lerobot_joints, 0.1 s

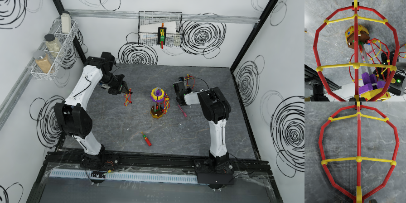R joints 24 124 67 8 39 1, 490 -200 31, 73 -35 -58, -6 -89 46, 29. L joints -9 95 96 -81 30 -86, 305 172 245, 7 -52 -85, 95 -21 21, 4. Camera -197 24 930, 55 1 -84, 4 -100 1
{"right_j1.pos": 23.9, "right_j2.pos": 123.6, "right_j3.pos": 67.3, "right_j4.pos": 8.2, "right_j5.pos": 39.0, "right_j6.pos": 0.6, "right_grip.pos": 32, "left_j1.pos": -9.3, "left_j2.pos": 95.1, "left_j3.pos": 95.5, "left_j4.pos": -80.9, "left_j5.pos": 30.2, "left_j6.pos": -85.7, "left_grip.pos": 5}

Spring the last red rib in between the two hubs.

{"right_j1.pos": 23.2, "right_j2.pos": 124.9, "right_j3.pos": 69.0, "right_j4.pos": 8.9, "right_j5.pos": 38.8, "right_j6.pos": -0.2, "right_grip.pos": 31, "left_j1.pos": -9.9, "left_j2.pos": 91.8, "left_j3.pos": 93.0, "left_j4.pos": -81.0, "left_j5.pos": 32.6, "left_j6.pos": -86.7, "left_grip.pos": 0}
